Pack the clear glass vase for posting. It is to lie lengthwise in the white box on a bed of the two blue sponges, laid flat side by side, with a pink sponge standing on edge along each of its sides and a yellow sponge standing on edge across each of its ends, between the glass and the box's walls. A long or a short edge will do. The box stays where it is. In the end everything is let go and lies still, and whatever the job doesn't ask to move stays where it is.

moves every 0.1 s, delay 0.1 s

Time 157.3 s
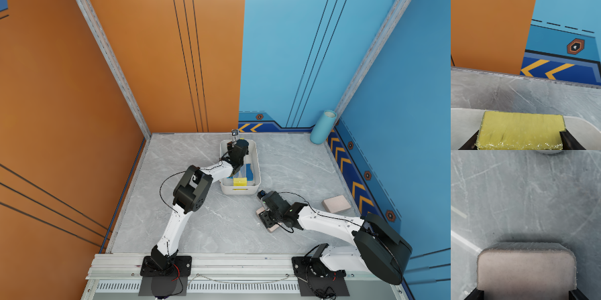C551 R546721330478591534584500555059 L517690422507530595597478500057

R499465500501499501500 L497521498497500502500
R495452501504495506500 L497521498497500502500
R492448500506492510500 L497522498497500502500
R496466496504492507500 L497520498497500502500
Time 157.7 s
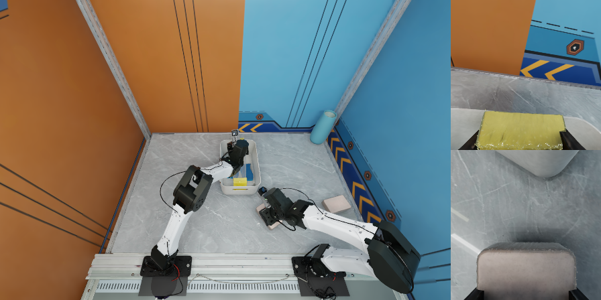C551 R544711331474589537583501556059 L517691422507530595597478500057

R492468496504490509500 L498513498
R487465498505488511500 L500503499
R487465500506489511500 L500502499
R481457504508488514500 L500502499499501500524
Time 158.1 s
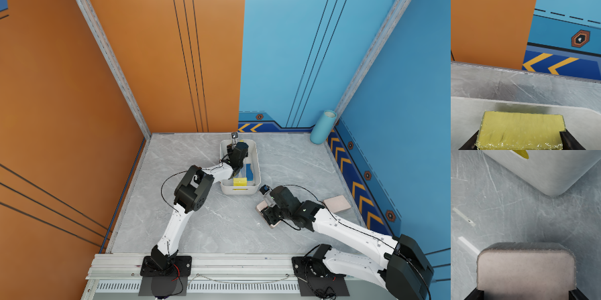C551 R543703330464585539578504562059 L516695421507532595598479500057

R478455506509487515500 L500502499499501500524
R479458507508488514500 L500501499499501500515
R475454511510487516500 L500497497
R472450515511485517500 L500494495
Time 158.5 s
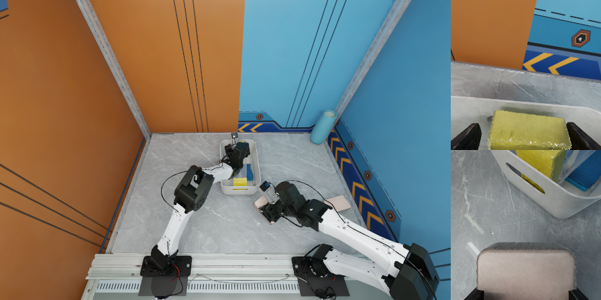C551 R539694331452578540571508570059 L516695421507532595598479500080

R474453516511487517500 L500493495
R470450521512485519500 L497483490498501500500
R466449525513483520500 L496472485497502500500
R464448530514482521500 L493467486494506498500
